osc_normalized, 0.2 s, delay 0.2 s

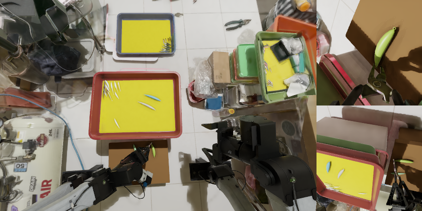R 178 -222 402, 23 42 -88, -96 -1 -26, 92. L 112 21 229, 30 -50 -81, -47 66 -58, 64. Camera 218 -35 912, 17 -4 -98, -5 -100 3

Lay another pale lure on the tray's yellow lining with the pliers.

[0.000, 0.000, 0.000, 0.000, 0.000, 0.000, -0.99, 0.001, -0.003, -0.002, 0.000, 0.000, 0.000, -0.40]
